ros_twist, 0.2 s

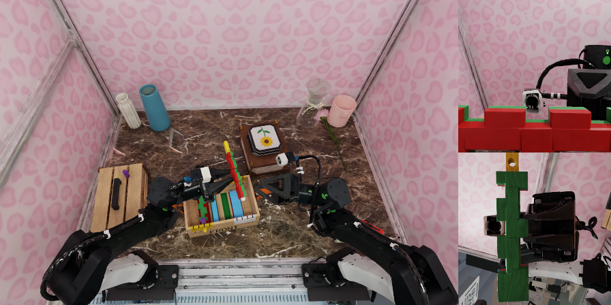R 181 -61 292, 10 98 18, 21 16 -96, 63. L 208 21 313, 21 -95 25, -93 -27 -25, 18. Camera -136 20 940, 55 1 -83, -1 -100 -2

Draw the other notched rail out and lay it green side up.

right_twist: {linear: {x: -0.032, y: 0.001, z: 0.004}, angular: {x: 0.05, y: 0.06, z: 0.10}}
right_gripper: {position: 0.064}
left_twist: {linear: {x: 0.000, y: 0.000, z: 0.000}, angular: {x: 0.00, y: 0.00, z: 0.00}}
left_gripper: {position: 0.000}
